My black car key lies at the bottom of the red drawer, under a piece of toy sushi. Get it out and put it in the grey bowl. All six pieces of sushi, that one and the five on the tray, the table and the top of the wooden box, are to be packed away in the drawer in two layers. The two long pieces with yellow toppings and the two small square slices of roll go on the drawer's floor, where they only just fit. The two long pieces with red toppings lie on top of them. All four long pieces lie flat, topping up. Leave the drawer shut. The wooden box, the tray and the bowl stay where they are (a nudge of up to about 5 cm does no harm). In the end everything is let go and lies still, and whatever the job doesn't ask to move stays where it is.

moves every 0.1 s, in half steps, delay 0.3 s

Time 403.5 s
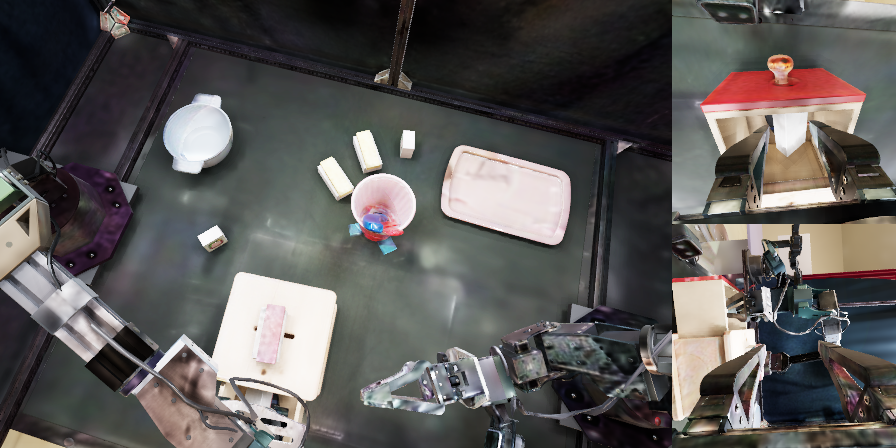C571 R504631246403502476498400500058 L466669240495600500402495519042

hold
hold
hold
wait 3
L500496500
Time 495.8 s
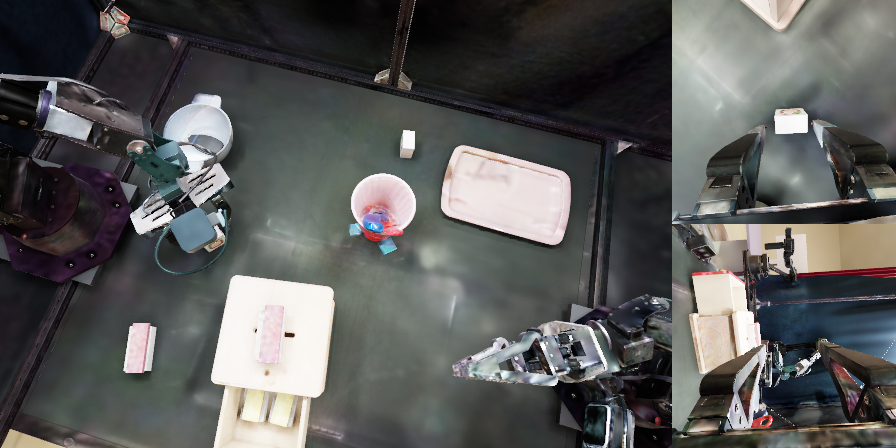C571 R530626253403501477498400500058 L443676309519595474416501446052

hold
hold
L500498500500500500473
L500498500500500500473
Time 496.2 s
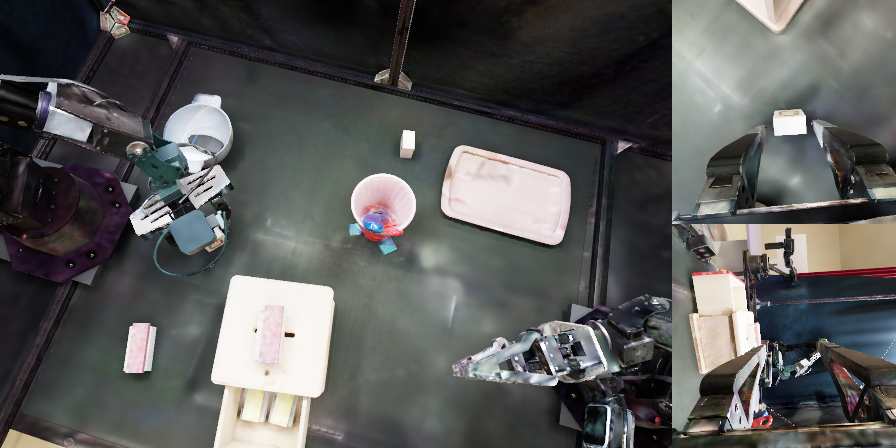C571 R530626253403501477498400500058 L443676308518595474416501446052

L500500500500500500484
L502500499500500500490
L502500499500498500490
L502500499500500500490
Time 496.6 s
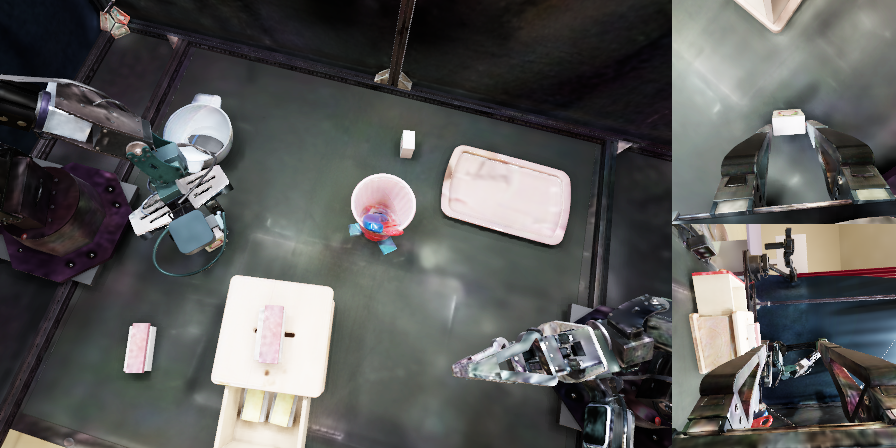C571 R530626253403501477498400500058 L443676308518595474415501447036

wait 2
L501480502
L501460504
L507426494500502500490
L515400485498506501490
L523384458495516506490
L531378435492524509490
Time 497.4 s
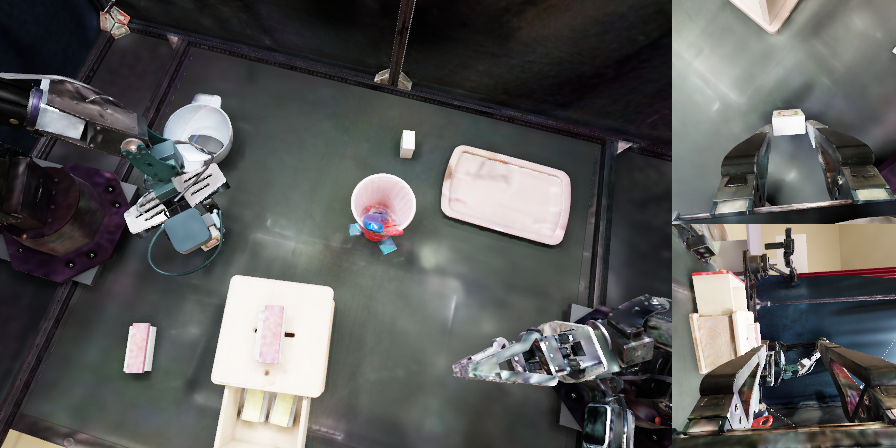C571 R530626253403501477498400500058 L442672308517595473415500447036

L536384410491530511490
L541394398491532513490
L546418380492534515490
L551440368492534515490
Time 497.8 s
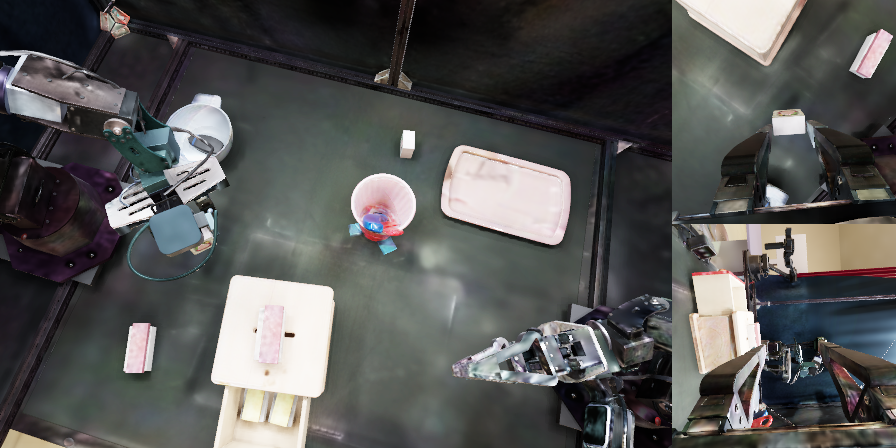C571 R530626253403501477498400500058 L445653300509595469411494456036

L554464362494534514490
L555480359496534514490
L554490357496534514490
L554492357496534514490
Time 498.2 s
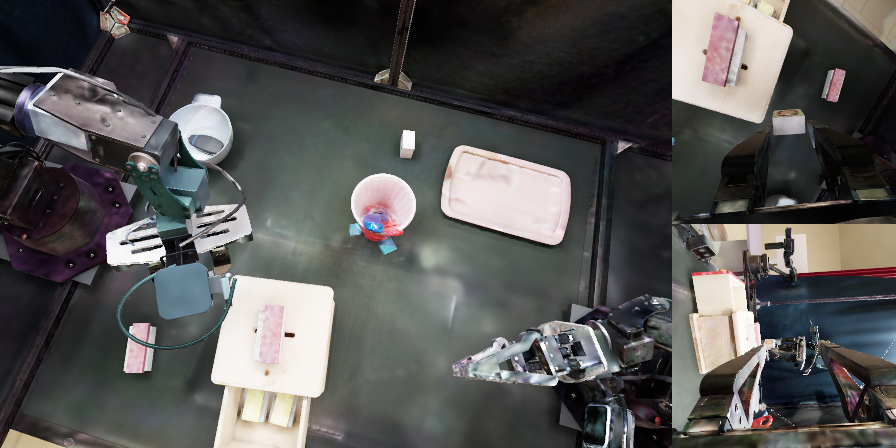C571 R530626253403501477498400500058 L452641279492593465405483475036

L551498360498534513490
L548502365499534511490
L535512392498526509490
L522518417499520504490
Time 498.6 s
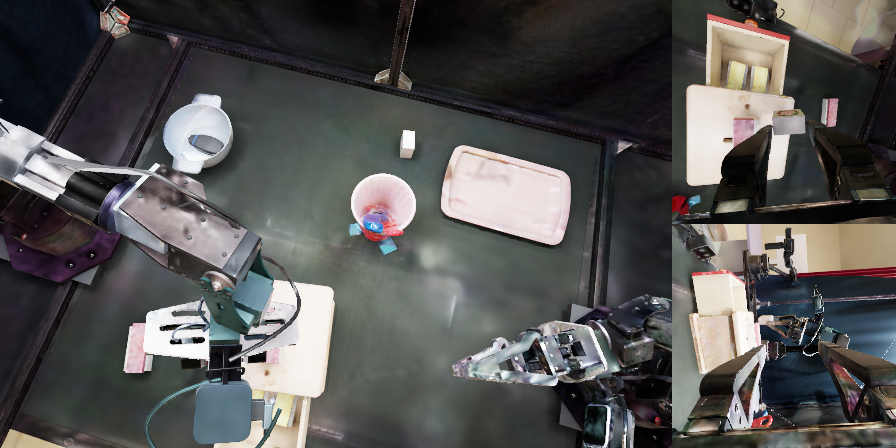C571 R530626253403501477498400500058 L462641255475591467404473496036

L511520453498510501490
L502522472498504499490
L500506487
L502492493495500497490
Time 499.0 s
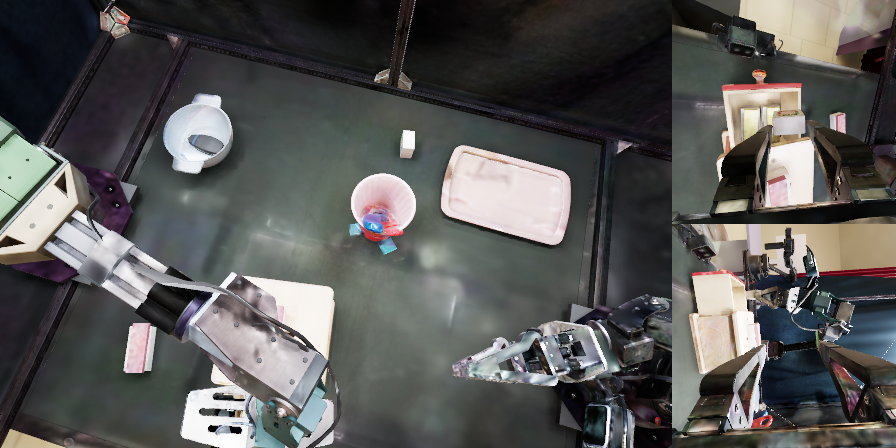C571 R530626253403501477498400500058 L467647237464590474407466510036

L499488496
L498488499
L498488499
L499488498
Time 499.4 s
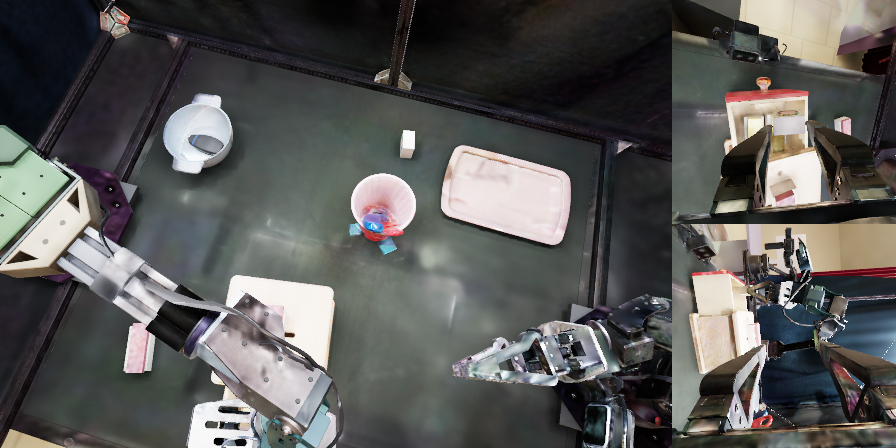C571 R530626253403501477498400500058 L467650235464590474407466510036

L500488500
L500488500
L500488500
L500490500
L500490500
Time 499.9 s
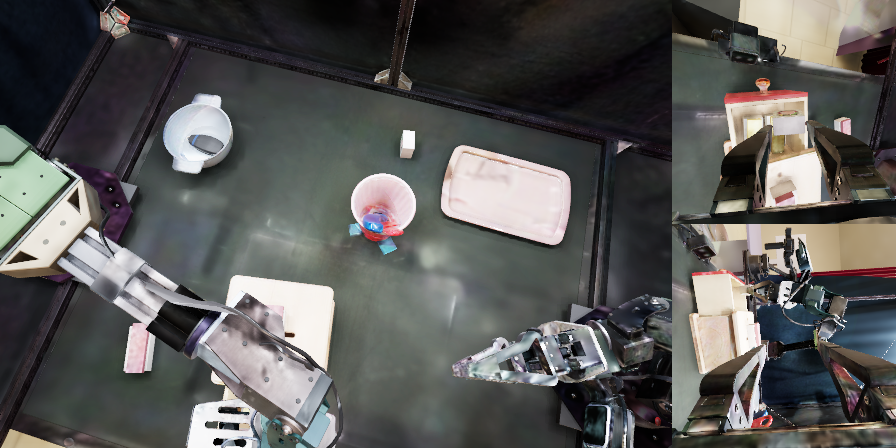C571 R530626253403501477498400500058 L467650235464589473407466511036

L500492500
L501494502
hold
hold
hold
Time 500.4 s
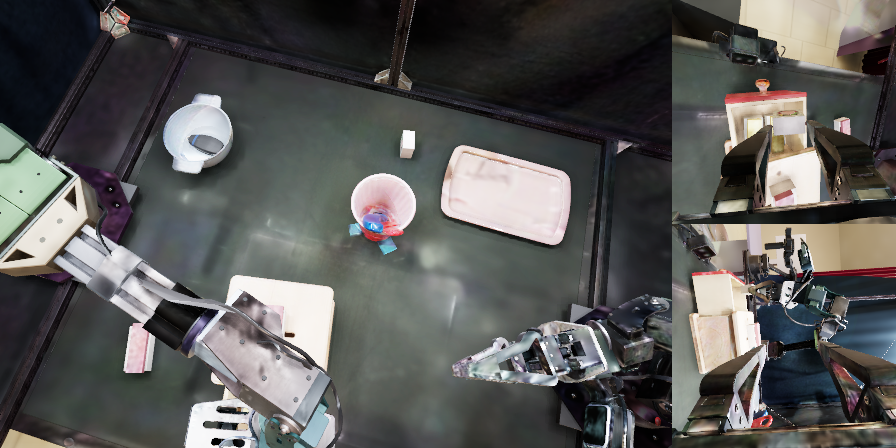C571 R530626253403501477498400500058 L467649235465589473406466511036

L494510500496502499490
L485522500492502500490
L485530498494500500490
L486534496
L490536495
L493534496
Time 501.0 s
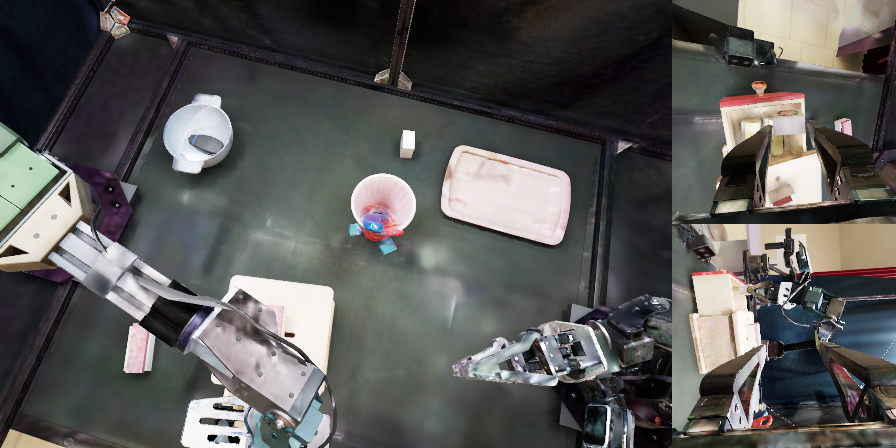C571 R530626253403501477498400500058 L465651235464589471407467514036

L496532495
L496532495
L496534495
L496538495
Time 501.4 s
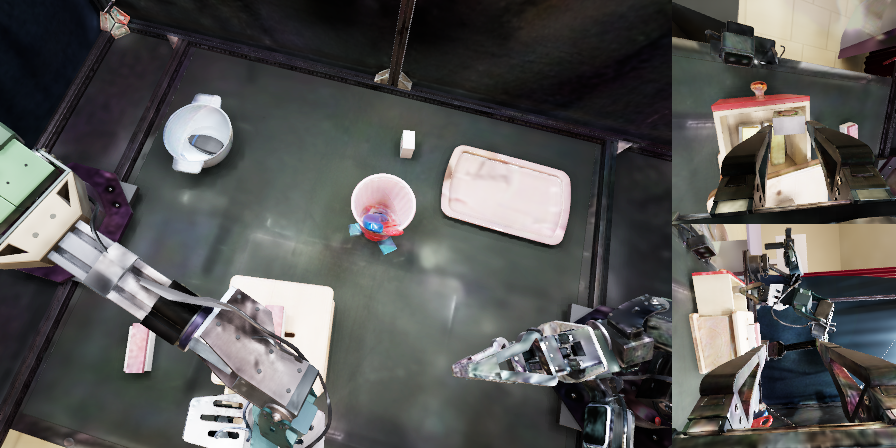C571 R530626253403501477498400500058 L464656235465589470406467513036

L496542495
L494546495
L494548495
L495548497
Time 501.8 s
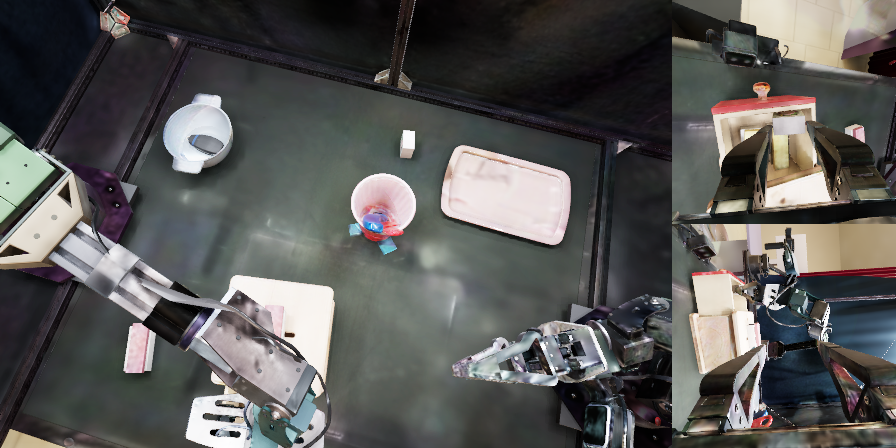C571 R530626253403501477498400500058 L465659234466589469406469513036

L495548497
L495548497
L493538498
L493530498
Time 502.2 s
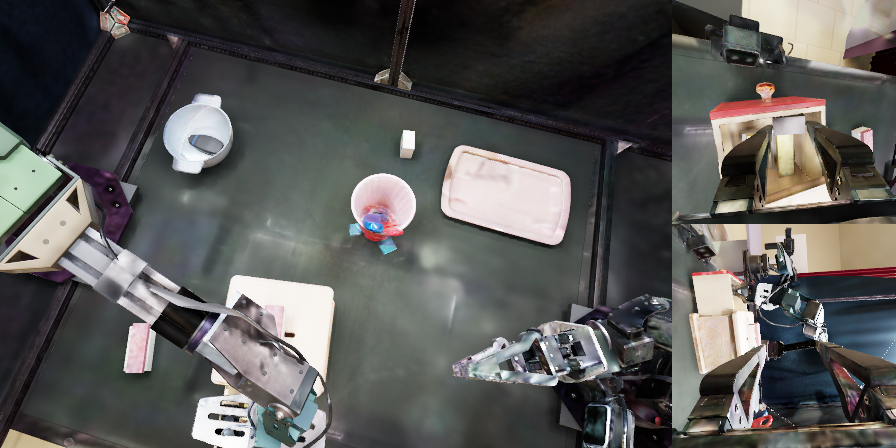C571 R530626253403501477498400500058 L465664234466589469406469513036

L494526500
L494522500
L493522498
L493522498
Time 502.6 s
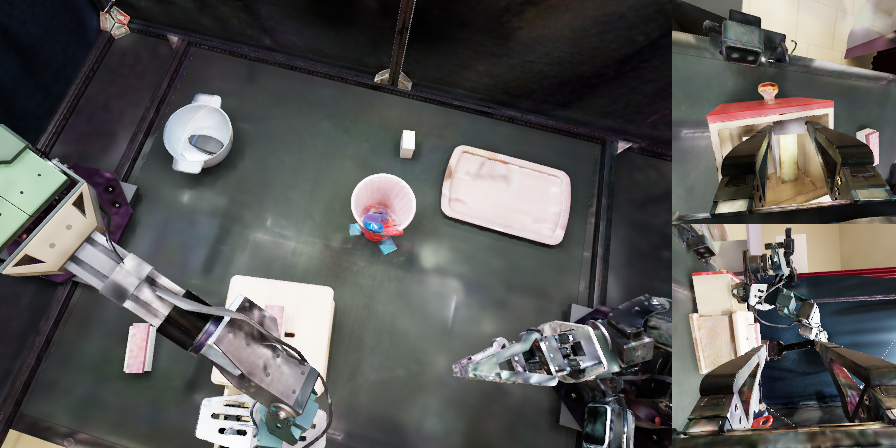C571 R530626253403501477498400500058 L465666234466589469406469513036

L496516499
L498510499
L500504500
hold
hold
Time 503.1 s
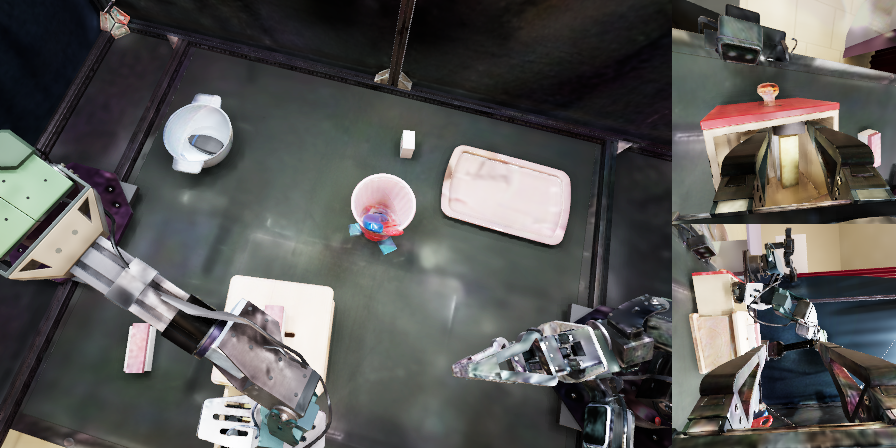C571 R530626253403501477498400500058 L464669234465589470406467513036

hold
L500500500500500500514
L500500500500500500505
hold
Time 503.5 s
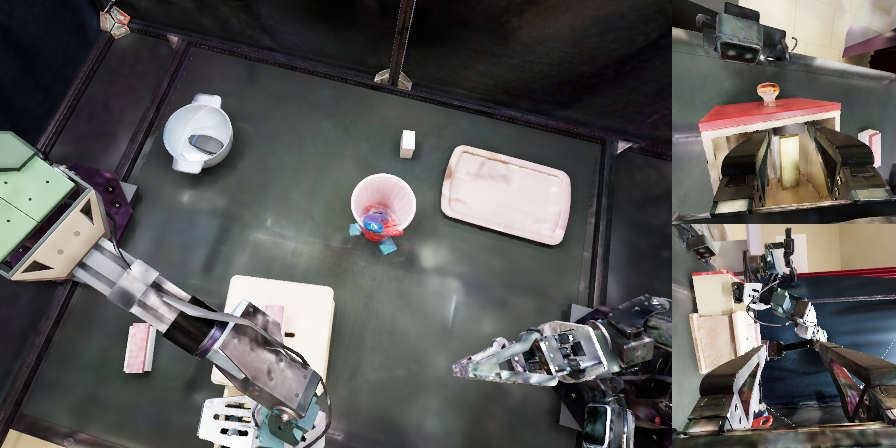C571 R530626253403501477498400500058 L464669234464588470407467513036

hold
hold
hold
hold
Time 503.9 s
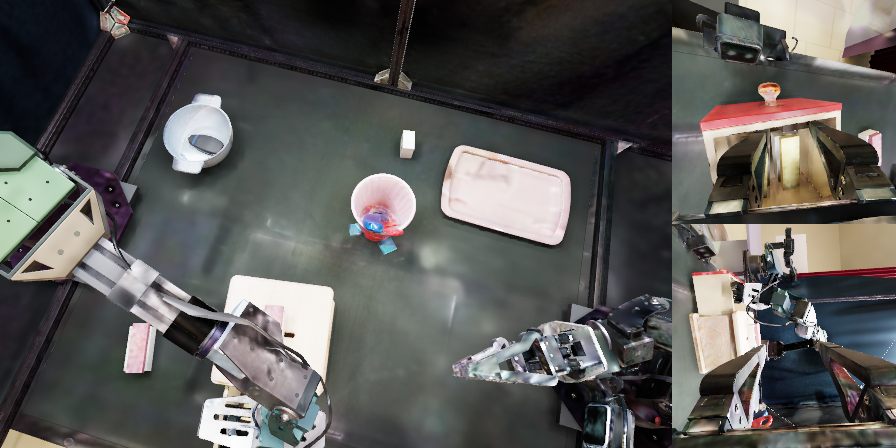C571 R530626253403501477498400500058 L464669234465588470407467513040

L506486505
L513472509
L518454513499500488500
L523438514495498476500
L526418517492498459500
L523408521489498449500
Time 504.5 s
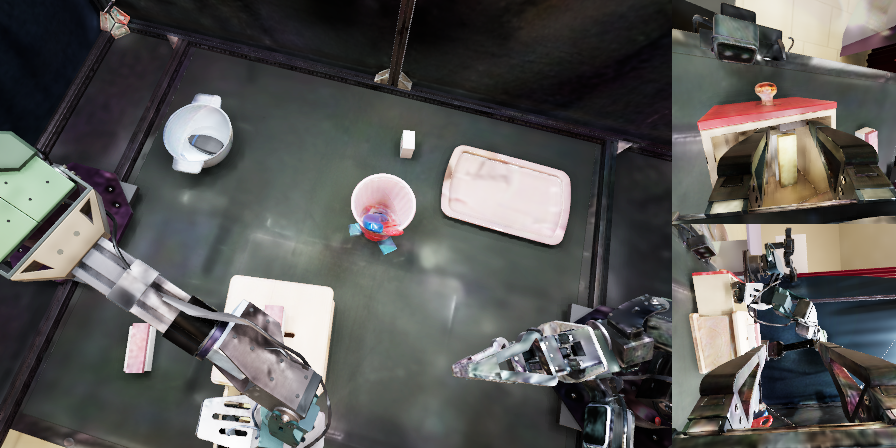C571 R530626253403501477498400500058 L464668234463588471407466514040

L508406535492492452513
L491406546495486462512
L472408575500472477507
L459410597501460489500
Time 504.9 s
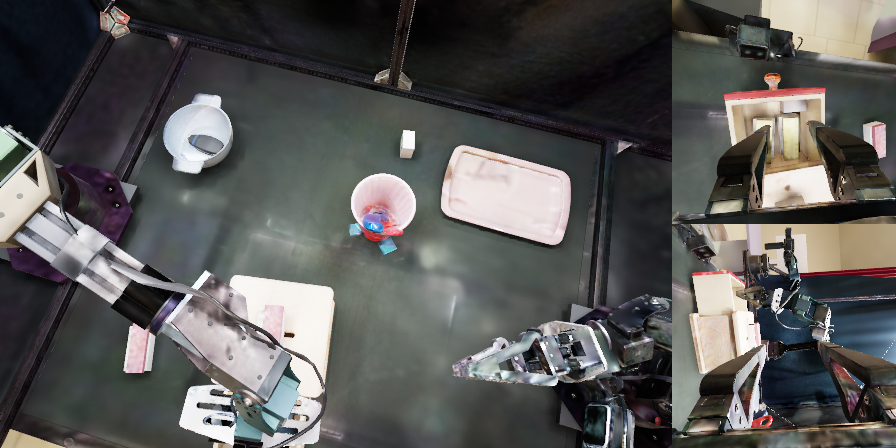C571 R530626253403501477498400500058 L467656237484593467402488513043

L476426624503452495500
L500442644504446499500
L531468651504446501500
L552486651502448499500
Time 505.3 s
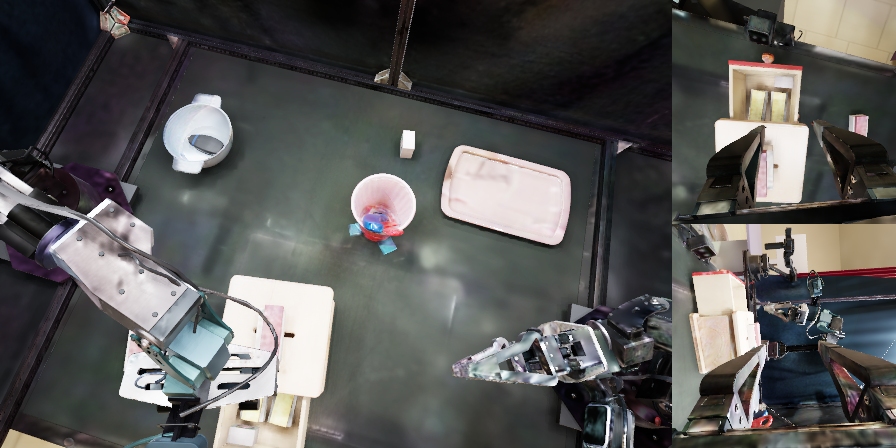C571 R530626253403501477498400500058 L461641249501594465400500497052

L562498649502448499500
L564500648502448501500
L565500646502448501500
L567498645502450499500
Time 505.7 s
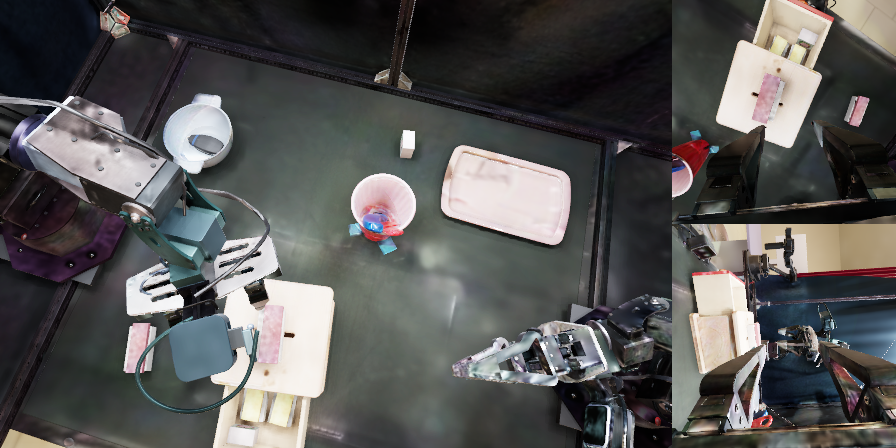C571 R530626253403501477498400500058 L466635273511594468406500467052

L575504643502450499500
L581508641504450499500
L587520635504448499500
L594526631501448498500
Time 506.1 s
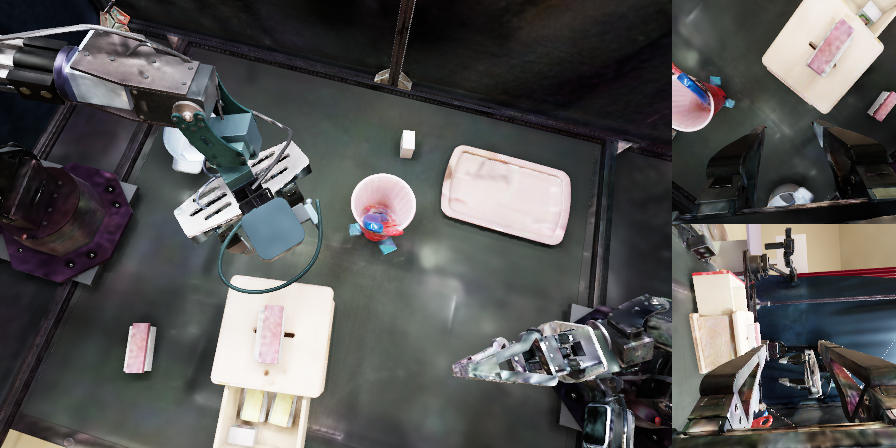C571 R530626253403501477498400500058 L477636297519595474419499441052

L600536623501450498500
L604542622503450497500
L605544617503450497500
L605544617503450497500
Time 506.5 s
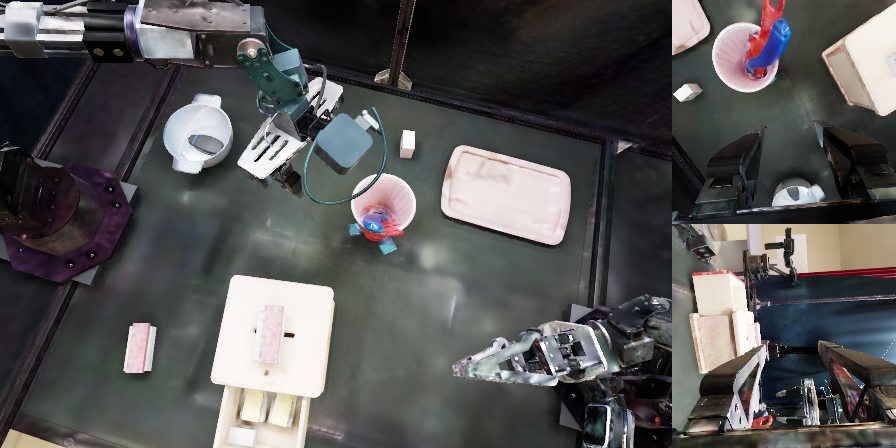C571 R530626253403501477498400500058 L491640319525595481441499419052

L602542616503452497500
L598540615503454497500
L581538591503464497500
L562538571503474497500
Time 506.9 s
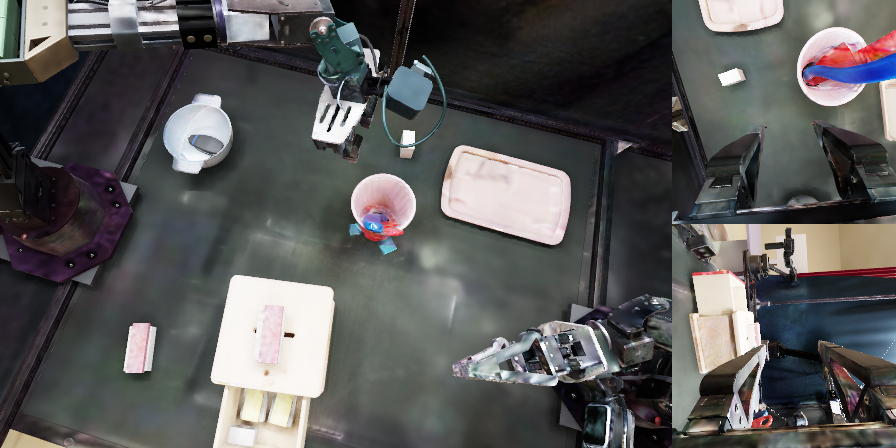C571 R530626253403501477498400500058 L509649337529595489467499406052

L544536544503484495500
L530532525503492495500
L520514517505496494500
L513498517503496495500
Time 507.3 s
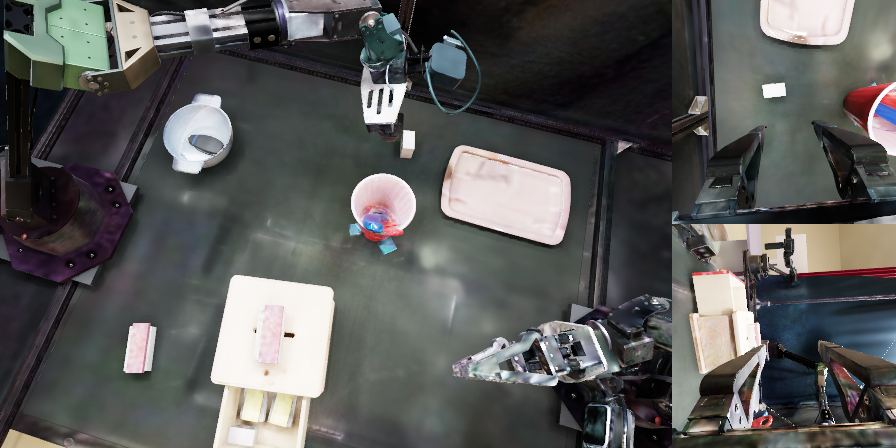C571 R530626253403501477498400500058 L522658349530595495486499401052

L509488516503496495500
L506488515503496497500
L506488515503496497500
L506486515503496495500
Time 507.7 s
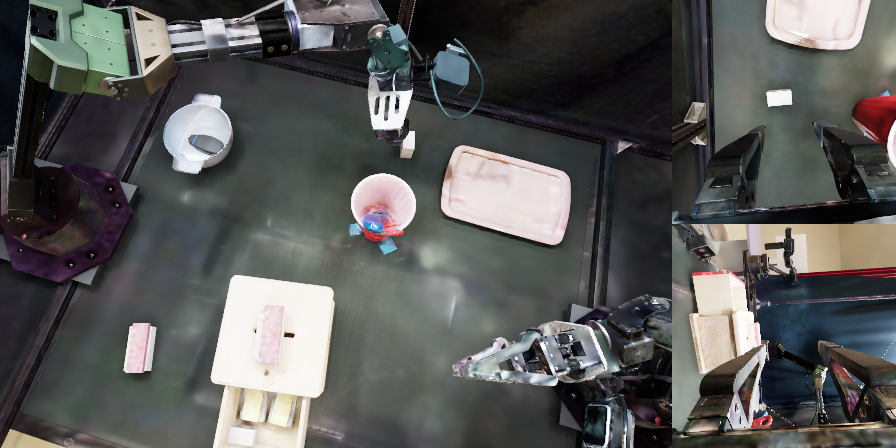C571 R530626253403501477498400500058 L524662350530595495487499401052

L505490511
L503490510
L502492508
L502492506
